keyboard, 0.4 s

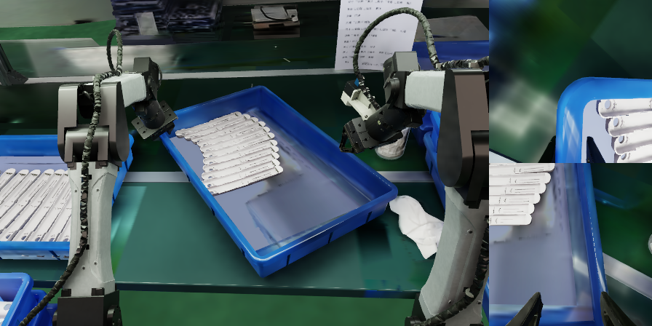R 209 548 672, -33 82 47, 89 10 44, 56. L -256 630 851, 1 89 46, 81 -28 51, 26. Camera 701, -4 66 75, 100 6 0

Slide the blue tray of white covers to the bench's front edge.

R> x1 L> a11 f14 s105 k2 q8 j3 x26
